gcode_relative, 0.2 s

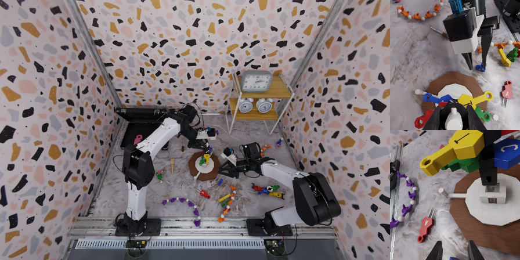R 245 -91 99, 6 85 -53, 88 -29 -37, 25. L 319 -10 206, -16 -69 -70, -97 24 -1, 28. Camera -129 62 879, 64 -2 -77, 0 -100 2

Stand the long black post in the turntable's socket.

T1 G91 G1 X-3.3 Y-1.5 Z-3.4 A-0.5 B-0.9 C0.5 S26.1
T2 G91 G1 X0.2 Y0.3 Z0.4 A0.0 B0.0 C0.0 S0.0
